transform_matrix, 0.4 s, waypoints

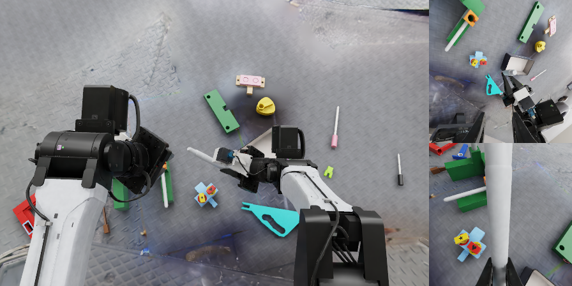R 362 -153 141, 43 63 -64, 85 -52 7, 15. L 362 -19 318, 14 -41 -90, 57 -71 41, 32. Camera 165 -64 875, 34 -10 -93, -29 -96 0
right matrix: 0.286 0.854 0.435 0.362 0.576 -0.516 0.634 -0.153 0.766 0.069 -0.639 0.141; gripper: 0.015
left matrix: 0.806 0.575 0.139 0.362 0.575 -0.708 -0.410 -0.019 -0.138 0.411 -0.901 0.318; gripper: 0.032

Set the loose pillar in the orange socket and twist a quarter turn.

right matrix: 0.123 0.889 0.441 0.361 0.548 -0.431 0.717 -0.125 0.828 0.153 -0.540 0.170; gripper: 0.000
left matrix: 0.806 0.575 0.139 0.362 0.576 -0.708 -0.409 -0.018 -0.137 0.410 -0.902 0.318; gripper: 0.031
